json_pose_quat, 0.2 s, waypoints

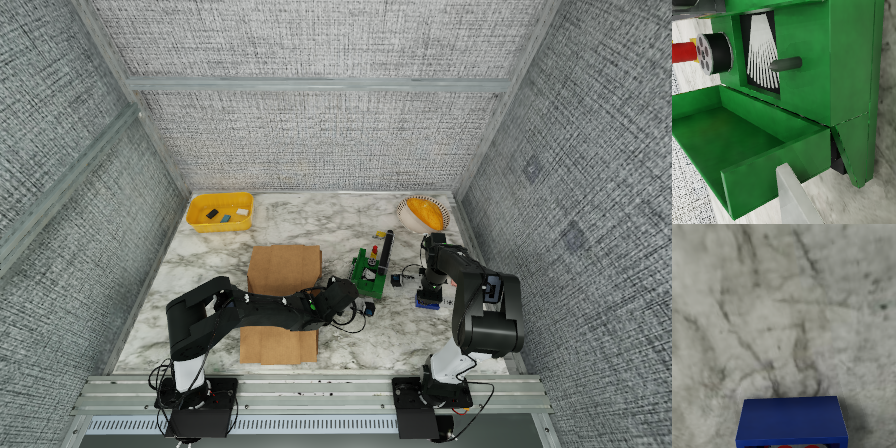R 260 -334 35, 0 -1 -100, 98 -19 1, 36. L 282 -83 74, 74 -33 -59, -54 24 -81, 0. Camera -125 -52 873, 63 -1 -78, 0 -100 0
{"right": {"position": [0.260, -0.334, 0.035], "rotation": [0.004, 0.771, 0.637, 0.000], "gripper": 0.036}, "left": {"position": [0.282, -0.083, 0.074], "rotation": [0.249, -0.484, 0.749, -0.379], "gripper": 0.000}}

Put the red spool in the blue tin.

{"right": {"position": [0.260, -0.334, 0.037], "rotation": [0.000, 0.771, 0.637, -0.001], "gripper": 0.042}, "left": {"rotation": [0.248, -0.484, 0.749, -0.379]}}
